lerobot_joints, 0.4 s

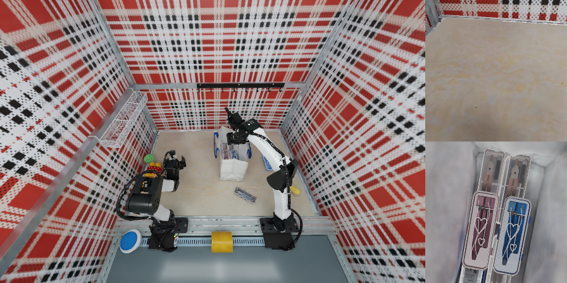R joints 33 119 132 -78 8 24, 412 -68 256, 43 10 -90, 13 -99 -5, 58. L joints -4 90 21 49 -15 -2, 388 321 108, 93 19 -32, 19 -98 -3, 91. Camera -122 58 895, 64 0 -77, 0 -100 -1
{"right_j1.pos": 32.8, "right_j2.pos": 118.7, "right_j3.pos": 131.5, "right_j4.pos": -78.0, "right_j5.pos": 8.4, "right_j6.pos": 24.1, "right_grip.pos": 64, "left_j1.pos": -3.9, "left_j2.pos": 89.5, "left_j3.pos": 20.8, "left_j4.pos": 49.4, "left_j5.pos": -15.1, "left_j6.pos": -2.5, "left_grip.pos": 100}

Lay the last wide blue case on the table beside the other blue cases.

{"right_j1.pos": 32.6, "right_j2.pos": 124.4, "right_j3.pos": 129.0, "right_j4.pos": -74.4, "right_j5.pos": 12.6, "right_j6.pos": 32.2, "right_grip.pos": 63, "left_j1.pos": -3.9, "left_j2.pos": 89.5, "left_j3.pos": 20.8, "left_j4.pos": 49.4, "left_j5.pos": -15.1, "left_j6.pos": -2.5, "left_grip.pos": 100}
